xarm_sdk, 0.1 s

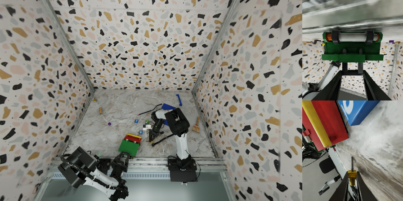R 164 -81 24, -66 40 -63, 44 -48 -76, 18. L 46 94 87, 92 -23 -31, 24 97 -2, 47. Camera -133 -52 872, 64 -3 -76, 0 -100 4
right.set_servo_cartesian([163.8, -80.5, 24.1, -129.8, 7.9, 52.3])
right.set_gripper_position(167)
left.set_servo_cartesian([46.0, 94.2, 87.2, -177.0, 72.1, 169.0])
left.set_gripper_position(433)

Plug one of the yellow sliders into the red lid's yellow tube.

right.set_servo_cartesian([161.1, -67.0, 40.8, -117.3, 0.4, 52.3])
right.set_gripper_position(0)
left.set_gripper_position(23)
